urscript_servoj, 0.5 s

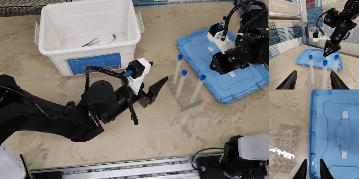R joints -9 76 53 -42 -14 -27, 306 -313 111, 42 17 -89, 36 -93 -1, 24. L joints -62 99 35 69 -6 4, 232 -95 199, 56 -83 7, -83 -56 -4, 60. Camera -119 -1 714, 51 -5 -86, -9 -100 0
servoj([-0.1623, 1.3250, 0.9222, -0.7363, -0.2465, -0.4761]) # right
rq_move(190) # right
servoj([-1.0776, 1.7212, 0.6060, 1.1992, -0.1121, 0.0673]) # left
rq_move(93) # left

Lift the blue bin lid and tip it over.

servoj([-0.0525, 1.5211, 1.0867, -0.8771, -0.1034, -0.3856]) # right
rq_move(189) # right
servoj([-1.0576, 1.4130, 0.5694, 0.8732, -0.2518, 0.1414]) # left
rq_move(91) # left
